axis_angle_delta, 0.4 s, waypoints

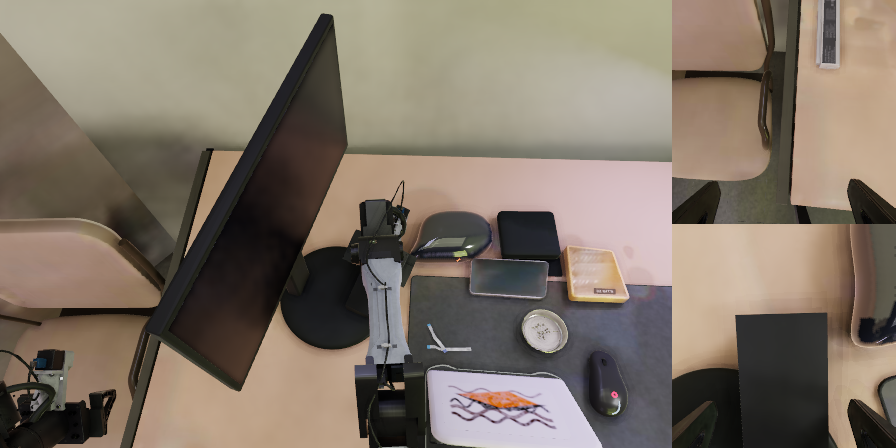R 588 -184 47, 38 0 -92, -38 -91 -16, 92. L 255 311 180, 60 3 -80, 6 -100 0, 90. Camera 142 -205 985, 49 11 -86, 7 -99 -9

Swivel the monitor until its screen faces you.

right position: 0.8 -0.1 -1.2; rotation: 0.40 -0.84 -0.36 0.9
left position: 0.1 0.0 0.2; rotation: -0.14 -0.75 0.65 0.3
